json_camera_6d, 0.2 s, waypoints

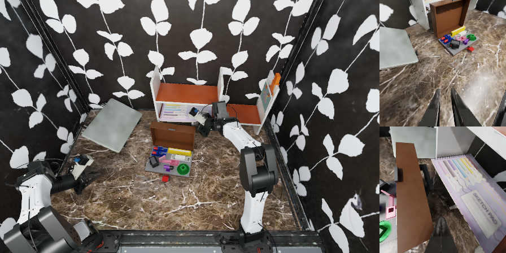R 25 -4 948, -66 3 75, 46 -77 44, 0. L -391 198 785, 57 -6 82, 71 53 -46, 21. Camera 882, 2 -65 -76
{"right": {"position": [0.025, -0.004, 0.948], "rotation": [-0.591, -0.633, -0.500, 0.457, -0.773, 0.439], "gripper": 0.000}, "left": {"position": [-0.391, 0.198, 0.785], "rotation": [0.409, -0.845, -0.346, 0.711, 0.532, -0.460], "gripper": 0.021}}

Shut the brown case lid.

{"right": {"position": [0.011, 0.030, 0.910], "rotation": [-0.610, -0.650, -0.454, 0.429, -0.752, 0.500], "gripper": 0.000}, "left": {"position": [-0.391, 0.199, 0.785], "rotation": [0.408, -0.845, -0.345, 0.711, 0.532, -0.460], "gripper": 0.020}}
